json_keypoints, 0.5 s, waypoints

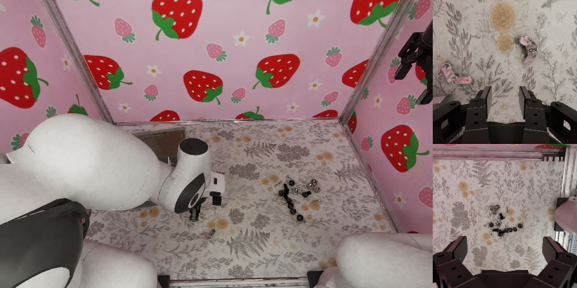R 321 -385 519, 0 0 -100, -100 -1 0, 85. L 234 135 95, -7 8 -99, -100 4 7, 32. Camera -114 53 866, 64 0 -77, -2 -100 -2
{"right": {"points": [321.5, -384.9, 638.9, 373.7, -384.8, 518.7, 268.7, -385.9, 519.1]}, "left": {"points": [241.9, 125.3, 214.1, 207.8, 135.6, 96.6, 260.0, 133.5, 92.9]}}

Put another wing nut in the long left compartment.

{"right": {"points": [321.3, -385.1, 639.0, 373.7, -384.9, 518.9, 268.7, -385.9, 519.1]}, "left": {"points": [200.3, 77.1, 194.4, 165.6, 81.6, 76.6, 216.3, 94.1, 73.8]}}
